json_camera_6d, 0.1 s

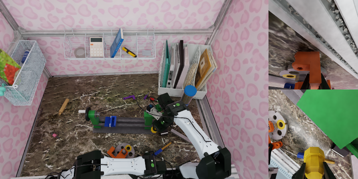R 121 210 859, -29 54 79, 73 -40 55, 28. L -13 413 855, -31 34 89, -61 64 -46, 14. Camera 979, 0 -57 -82
{"right": {"position": [0.121, 0.210, 0.859], "rotation": [-0.617, -0.737, 0.276, 0.730, -0.405, 0.551], "gripper": 0.028}, "left": {"position": [-0.013, 0.413, 0.855], "rotation": [0.727, 0.687, -0.011, -0.614, 0.643, -0.458], "gripper": 0.014}}

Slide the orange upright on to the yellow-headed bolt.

{"right": {"position": [0.121, 0.210, 0.859], "rotation": [-0.616, -0.738, 0.275, 0.730, -0.404, 0.551], "gripper": 0.000}, "left": {"position": [-0.013, 0.414, 0.856], "rotation": [0.726, 0.688, -0.008, -0.616, 0.645, -0.452], "gripper": 0.000}}
